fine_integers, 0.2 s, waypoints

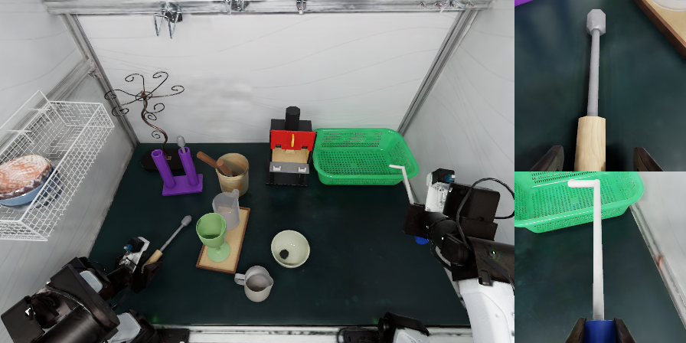R 243 -362 260, 72 -18 -67, -24 -97 0, 22. L 214 352 23, 70 -42 -57, -51 -86 1, 54. Camera -78 14 792, 65 1 -76, 1 -100 -1
24315,-36212,26020,27591,-3375,12270,2190,21356,35160,2348,24868,-6794,13012,5378

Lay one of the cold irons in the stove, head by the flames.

24339,-36234,26048,27575,-3366,12284,0,22200,35564,1628,25219,-6765,12953,5400
